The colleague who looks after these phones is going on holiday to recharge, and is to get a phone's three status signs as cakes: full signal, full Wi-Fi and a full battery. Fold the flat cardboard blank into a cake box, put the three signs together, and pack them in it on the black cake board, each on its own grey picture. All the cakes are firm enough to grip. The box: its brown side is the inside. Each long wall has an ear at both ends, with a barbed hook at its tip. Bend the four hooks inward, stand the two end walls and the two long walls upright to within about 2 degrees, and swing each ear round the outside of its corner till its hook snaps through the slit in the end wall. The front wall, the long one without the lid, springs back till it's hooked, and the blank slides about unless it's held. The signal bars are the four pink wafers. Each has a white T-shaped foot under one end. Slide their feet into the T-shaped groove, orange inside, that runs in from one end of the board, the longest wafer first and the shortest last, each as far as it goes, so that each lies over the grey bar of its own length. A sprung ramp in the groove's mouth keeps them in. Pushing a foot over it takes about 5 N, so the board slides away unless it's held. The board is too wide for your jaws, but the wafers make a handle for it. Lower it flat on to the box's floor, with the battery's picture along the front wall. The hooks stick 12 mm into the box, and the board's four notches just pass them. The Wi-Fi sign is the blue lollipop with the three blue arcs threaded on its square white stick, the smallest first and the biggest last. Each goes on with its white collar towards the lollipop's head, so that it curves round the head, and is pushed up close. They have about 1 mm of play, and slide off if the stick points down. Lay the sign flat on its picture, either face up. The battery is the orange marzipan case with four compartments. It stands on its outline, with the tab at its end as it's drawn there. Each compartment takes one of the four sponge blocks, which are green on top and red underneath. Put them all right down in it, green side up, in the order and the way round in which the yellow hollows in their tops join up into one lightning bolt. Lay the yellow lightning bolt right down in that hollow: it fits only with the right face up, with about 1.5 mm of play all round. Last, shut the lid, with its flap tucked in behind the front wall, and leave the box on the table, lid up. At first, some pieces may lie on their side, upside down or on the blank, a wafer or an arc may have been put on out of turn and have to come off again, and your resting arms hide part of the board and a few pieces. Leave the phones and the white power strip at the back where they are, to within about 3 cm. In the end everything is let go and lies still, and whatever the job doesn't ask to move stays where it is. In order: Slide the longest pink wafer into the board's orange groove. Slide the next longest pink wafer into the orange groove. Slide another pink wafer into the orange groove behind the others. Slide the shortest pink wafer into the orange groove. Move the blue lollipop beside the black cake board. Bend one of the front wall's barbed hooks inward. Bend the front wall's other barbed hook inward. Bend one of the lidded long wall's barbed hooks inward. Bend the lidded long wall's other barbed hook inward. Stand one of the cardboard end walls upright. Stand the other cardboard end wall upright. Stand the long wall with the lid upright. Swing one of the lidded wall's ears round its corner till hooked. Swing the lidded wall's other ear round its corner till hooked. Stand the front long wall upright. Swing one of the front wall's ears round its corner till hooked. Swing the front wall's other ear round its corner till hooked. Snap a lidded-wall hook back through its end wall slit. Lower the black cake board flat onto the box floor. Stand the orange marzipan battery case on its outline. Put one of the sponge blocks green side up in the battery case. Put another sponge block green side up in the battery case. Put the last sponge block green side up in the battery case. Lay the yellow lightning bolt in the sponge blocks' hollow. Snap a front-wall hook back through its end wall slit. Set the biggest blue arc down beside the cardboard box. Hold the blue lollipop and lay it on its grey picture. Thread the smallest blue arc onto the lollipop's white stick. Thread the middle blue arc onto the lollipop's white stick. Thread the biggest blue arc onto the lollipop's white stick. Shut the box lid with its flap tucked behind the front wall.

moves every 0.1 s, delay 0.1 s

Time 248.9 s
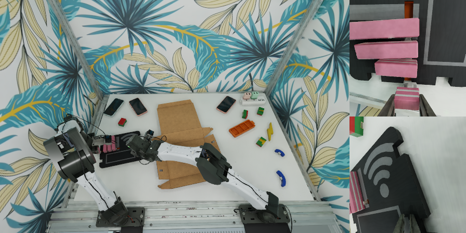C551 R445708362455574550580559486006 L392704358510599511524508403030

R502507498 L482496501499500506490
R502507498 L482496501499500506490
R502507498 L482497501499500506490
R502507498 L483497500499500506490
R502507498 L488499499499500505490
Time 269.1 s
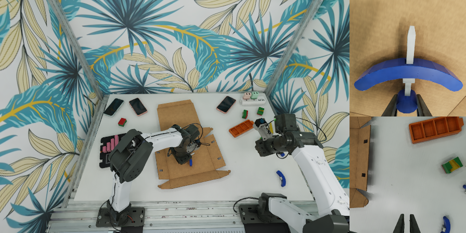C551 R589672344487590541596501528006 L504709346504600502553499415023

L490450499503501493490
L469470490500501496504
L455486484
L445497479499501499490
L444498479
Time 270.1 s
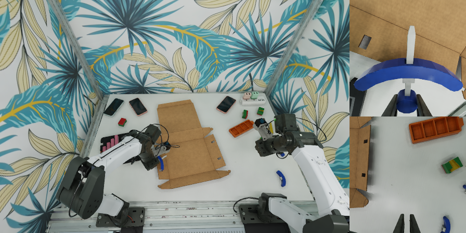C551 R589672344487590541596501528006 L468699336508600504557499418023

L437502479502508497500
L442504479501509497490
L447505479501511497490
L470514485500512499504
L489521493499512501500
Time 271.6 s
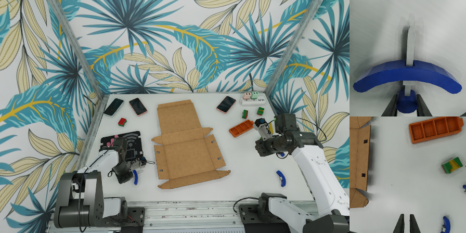C551 R589672344487590541596501528006 L436712324500600497551497414023

L481500493500499502504
L478500489
L477500486500501503490
L478500485499502503490
L478500485498503503504
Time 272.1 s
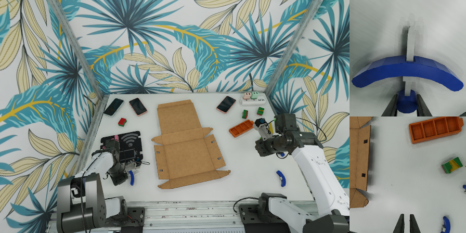C551 R589672344487590541596501528006 L430712322500600499554499416023

L478500484498503502500
L478500483497503502490
L479500482497504502490
L486500486497504502504
L493500489497504502500
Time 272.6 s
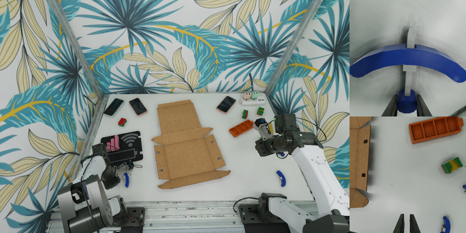C551 R589672344487590541596501528006 L422712318500600500555500417023

L498499491497504502490
L498499492497503502490
L499500491497502502504
L499500492497501501500
L499500492497501501490
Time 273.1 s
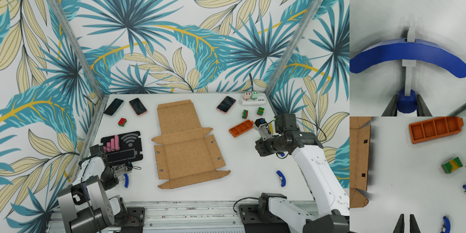C551 R589672344487590541596501528006 L421712318499600500553501415023

L499500493496500501490
L500500493497500500504
L500500494497500500500
L500500494497500500490
L500500496
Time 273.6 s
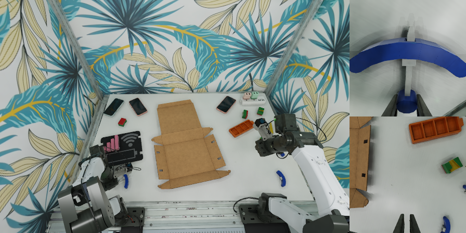C551 R589672344487590541596501528006 L421712317498600499552501415023

L500500496498500500504
L500500497
L500500498499500500490
hold
L500500501500500500504
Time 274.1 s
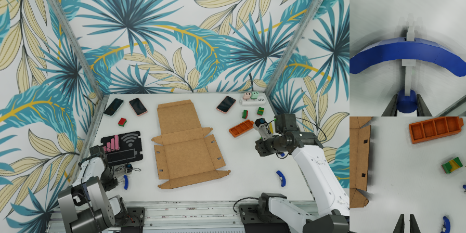C551 R589672344487590541596501528006 L421712315498600497552499415023

hold
L500500502501500500490
L500500502
L500500502501500500504
L500500502
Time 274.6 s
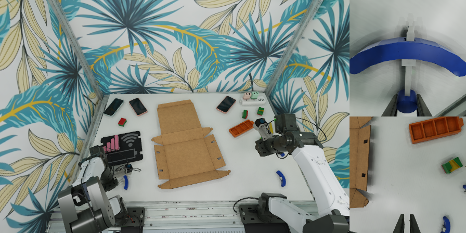C551 R589672344487590541596501528006 L421712315498600497552498415023

L501500503500500501490
L501500503
L500500503500500502504
L500500502
L494500499500499502490
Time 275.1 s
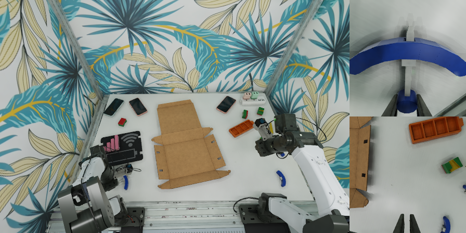C551 R589672344487590541596501528006 L420712315497600496551498414023

L489500495
L484500493500499501504
L481500491
L481500492
L481500493502503501490
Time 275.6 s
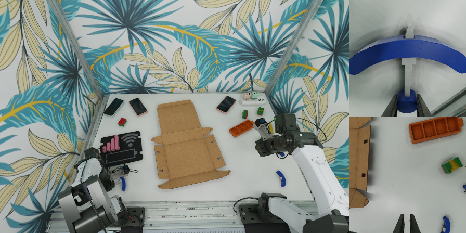C551 R589672344487590541596501528006 L416712312496600494555497416023

L481500494502504501490
L481500495503504501504
L486500500503504501500
L490500504504504501500
L493499508504504502490
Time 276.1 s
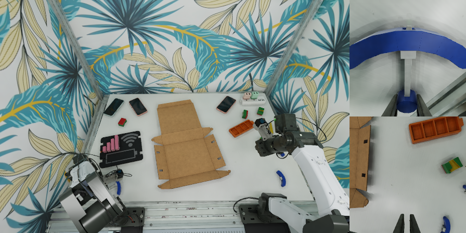C551 R589672344487590541596501528006 L411712307497600493555496417023

L494499507504503502490
L495499507503502502504
L495499507503502502500
L495499506503501502500
L495499506503501502490
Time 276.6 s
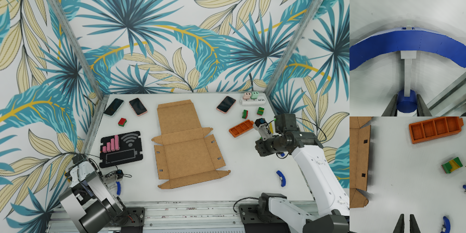C551 R589672344487590541596501528006 L411712308497600494552496415023

L496499506503500502490
L496499505503499501504
L496499505503499501500
L497499504
L499499504
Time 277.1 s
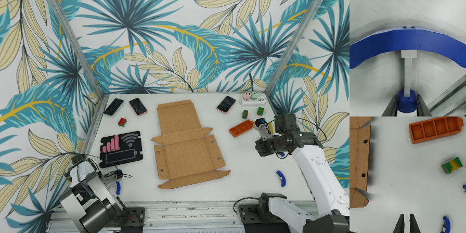C551 R589672344487590541596501528006 L410712308496600495552498415023

L500499503
L500499503501500500490
L500499502501500500504
hold
hold
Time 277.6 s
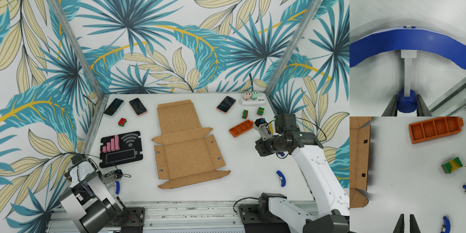C551 R589672344487590541596501528006 L409712309495600496552499414023

L501499500500500500490
hold
L502499499499500499504
L502500498
L502500498
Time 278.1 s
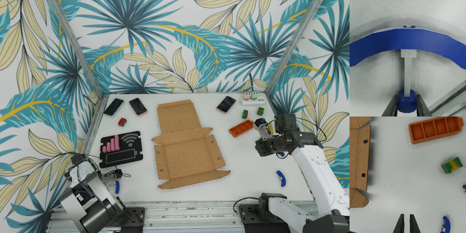C551 R589672344487590541596501528006 L409712309494600497552500414023

L503500498499500500500
L503499498498500500500
L502499498498499501500
L502500498
L495500495
L489500491498500501490
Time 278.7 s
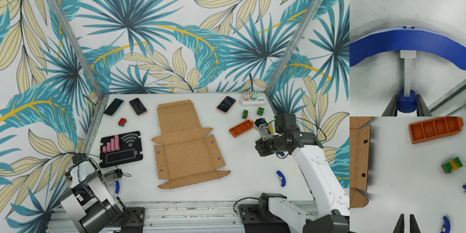C551 R589672344487590541596501528006 L409712309493600496553500415023

L484500489499501501504
L481500489
L480501490499504500500
L479501492500505500500
L484500496501505501490
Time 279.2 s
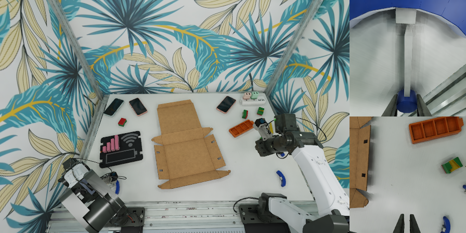C551 R589672344487590541596501528006 L404712304494600493556498417023

L489500500501505501504
L494500503501505501500
L495500504501504501500
L496501503501503501490
L496501503
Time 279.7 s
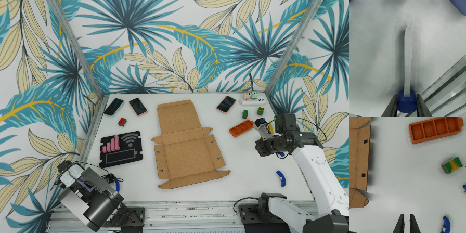C551 R589672344487590541596501528006 L401711303494600493554498416023

L496501503501502501504
L497501502
L498500501
hold
hold
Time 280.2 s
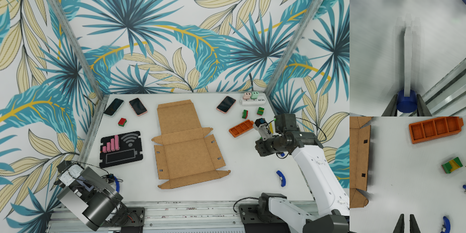C551 R589672344487590541596501528006 L400712304493600494552499414023

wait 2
L501486500500499500490
L501473500
L501470500500489499504
L504475497499479498500
L509487493498464495500
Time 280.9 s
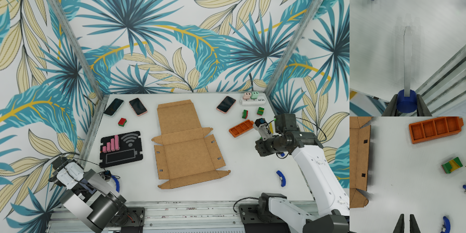C551 R589672344487590541596501528006 L397704306489599496555503416023

L509493492498454494490
L507495494499448495504
L505495496499444496500
L505506497500455497500
L505518497500466497490
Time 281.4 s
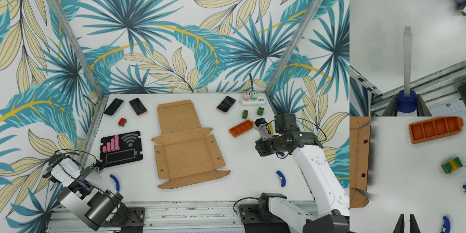C551 R589672344487590541596501528006 L397701305495600493589501454023

L506518497500479498490
L506514498500487498504
L504507500501492499500
L504505500501495499500
L505505499500496498500
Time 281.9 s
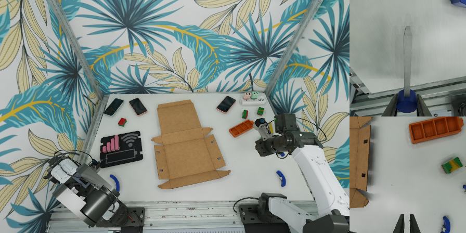C551 R589672344487590541596501528006 L397704304498600492597500474023

L506505499500497498490
L505504499500498498504
L504503499
L502501500
L501501500500500500490
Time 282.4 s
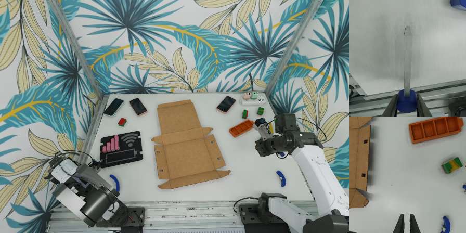C551 R589672344487590541596501528006 L398705304499600492597499477023

hold
L500500500500500500504
L500500500
hold
L500507501499501500500
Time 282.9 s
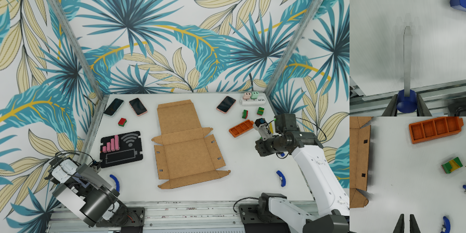C551 R589672344487590541596501528006 L399705304499600492597499477023

L501515502
L501518502
L499516502
L496509503
L495504504500501503490
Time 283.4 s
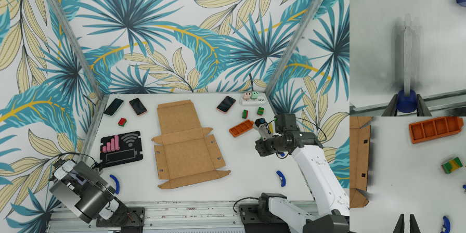C551 R589672344487590541596501528006 L400711303501600491597497477023

L497501503
L498500501499501502504
hold
hold
L499500499499500501514
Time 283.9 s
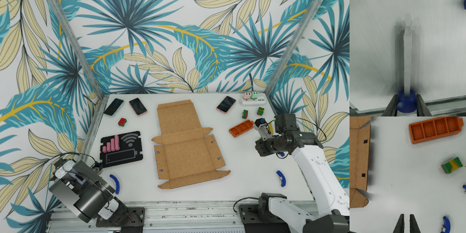C551 R589672344487590541596501528006 L399711304500600492597498477023

L499500499499500501512
L499500499499500501508
hold
hold
hold
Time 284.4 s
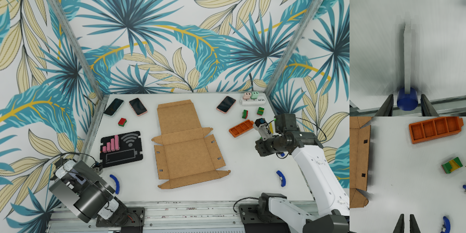C551 R589672344487590541596501528006 L399711304499600491597499477034

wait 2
L501491500
L501482500
L501474501
L499467502
L499475502
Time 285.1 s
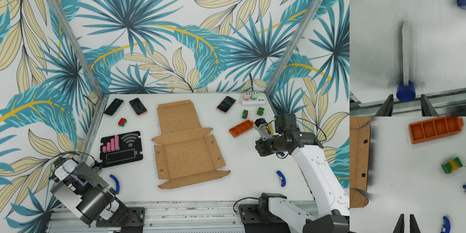C551 R589672344487590541596501528006 L399708304498600491597499477034

L502484499
L504492498
L502494499
L500494501
L499494501
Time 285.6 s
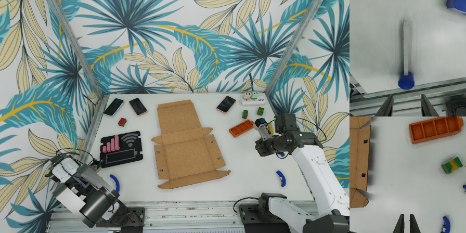C551 R589672344487590541596501528006 L399704304499600490597499477034

L498494501
L498495501
L499497501
hold
hold
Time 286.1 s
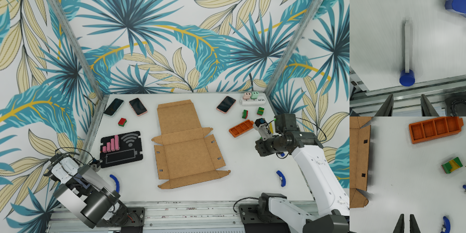C551 R589672344487590541596501528006 L399702304499600491597499477034

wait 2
R487516491492499495500 L504490501
R473532483485498491500 L508480501500499500500
R463547475478497487500 L528480502500497501494
R468553471475501484500 L547487501500494501494
R477549473477505483494 L568495499499491500490
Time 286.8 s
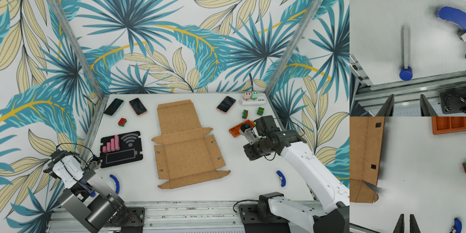C551 R577681340490596527593499538006 L402697307495600494597503476031

R481543475480506483494 L578500494497487499493
R490540481487506487500 L580501492497483499490
R497539486492506490500 L577500491497479501493
R504526492497506494500 L574500491498474502490
R504513498500504496500 L571500493499471503493
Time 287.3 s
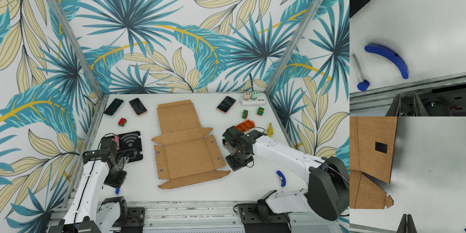C551 R568698332506600504592493539000 L434693311493600498596506471016

R503504500501502497500 L570498498502469503493
R504503498500501497500 L572496504504470503500
R505503496499501497500 L565500507506471502492
R506503495498501496500 L558504509507474501495
R505503495498500497500 L536519508506479499500
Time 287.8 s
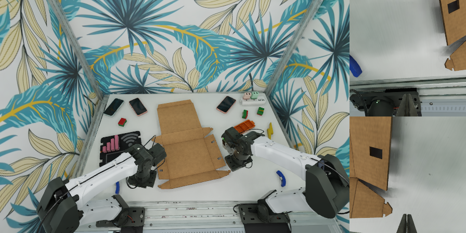C551 R568700333506600506593492536000 L463692309489599497599510487000

R505503495498500497500 L519533507505485499500
R503502496 L507530505503490499500
R502501497 L502521503502494501500
R501500498 L503510504502496500500
L501507503
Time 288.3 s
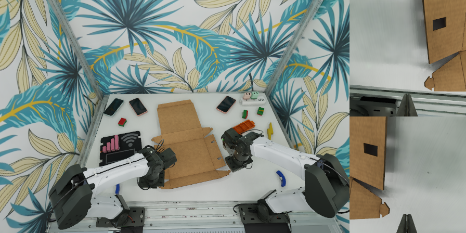C551 R569700332509599506593490536000 L470699311491600499600509502000

L498507501
L497507501
L497506500
L497505499
L498502500
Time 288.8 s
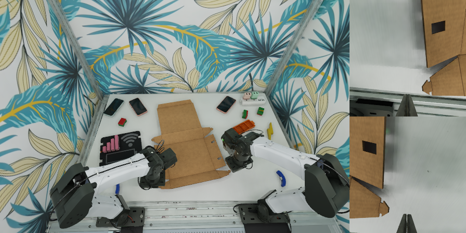C551 R569700332509599505593490536000 L471700311491600499600509504000

L498501501
hold
hold
hold
hold
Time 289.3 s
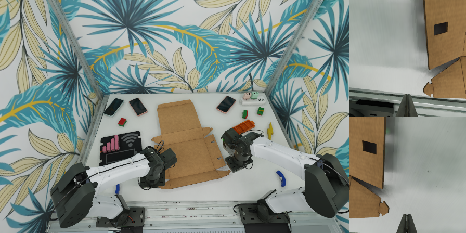C551 R569700332509599505593490536000 L470701311490600500599510504000

R498511499500500501500 L500511499
R497523499499501502500 L502523499
R495529498 L504528499500500499500
R491528500501501504500 L509526502501500497500
R485515504503501505500 L516513506502500495500
R481505506503501505500 L520504508502500495500
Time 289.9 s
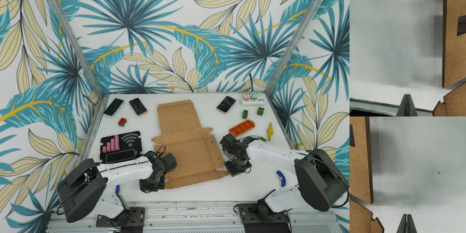C551 R570708329511599501593489536000 L469709310487599498599513504000

R479498506503501504500 L520498507502500496500
R479495506502501504500 L521494508501499496500
R478494506503501504500 L523493508501499496500
R478495505502502504500 L524495507501499497500
R483496503501502504500 L519496504501500497500
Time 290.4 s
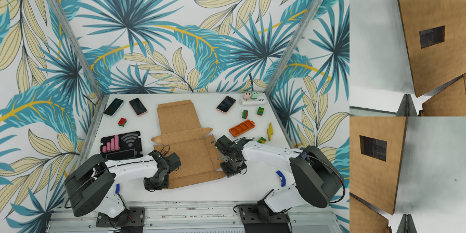C551 R565710329510599503593490536000 L474710312489599499599511503000

R488497504501502503500 L514496503501499497500
R491496505501502503500 L510496503501499497500
R491496505501501503500 L509496503501499496500
R499491508501500503500 L501491503500499497500
R507486510501500503500 L492486503500500497500
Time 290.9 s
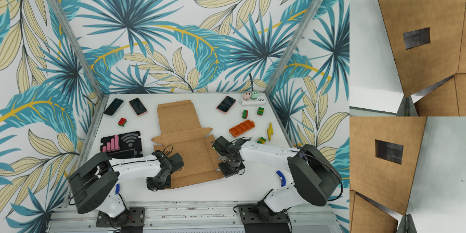C551 R563710329510599503593490535000 L476710312489599499599511504000

R507473509501500503500 L493471502500500497500
R505460505501499503500 L495458500
R499466502502497502500 L497466498
R499479499500497501500 L497479496
R502493495 L492493493497502502500
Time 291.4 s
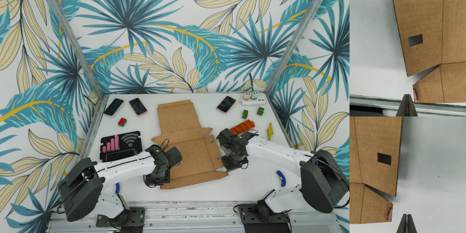C551 R564701333507600505594492533000 L476701314493600502600507505000

R501496496 L494496494497502501500
R499497499 L496496496
R498497501 L497496496
R498497502 L498496497
R498497502 L499497498
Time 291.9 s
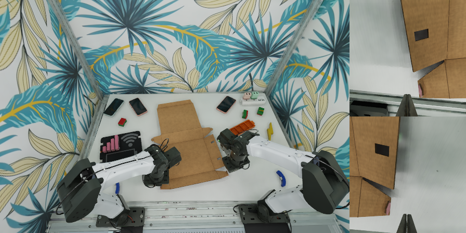C551 R565700331508600503594491534000 L474700313491600500600509504000

R498498501
R499498501
hold
hold
hold
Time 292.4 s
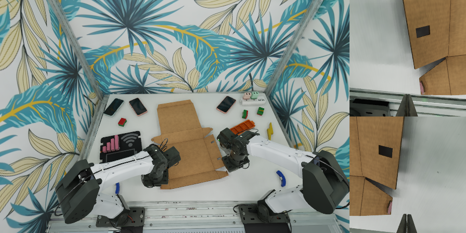C551 R565699332508600503593492535000 L474699312491600499600509503000

hold
hold
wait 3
R500490506501501500500 L498490510502498500500
R499481512502502500500 L496480520503497501500
R496483535505505501500 L489482544506494502500
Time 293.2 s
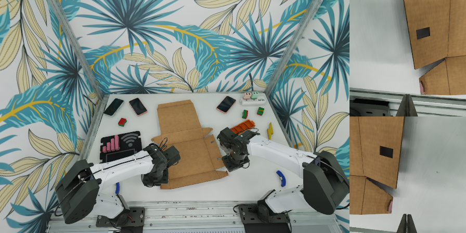C551 R564698332507600504593492535000 L474698314492600499600508505000

R496492553506507500500 L481491562508493503500
R497502567506509499500 L473502573508493506500
R495507574507509498500 L473507578509495507500
R494505577510509499500 L478505582511496506500
R493504578511510499500 L480504585513496505500
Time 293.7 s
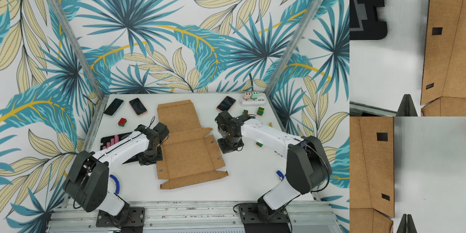C551 R561694354505599510597492525000 L466694338490599506597508522000

R495504574511510499500 L480503585513495505500
R496505571510510499500 L479504585512495506500
R497506565509510499500 L484515566509496505500
R498507561508510499500 L488525547507498505500
R500518546506509498500 L494524523504500504500
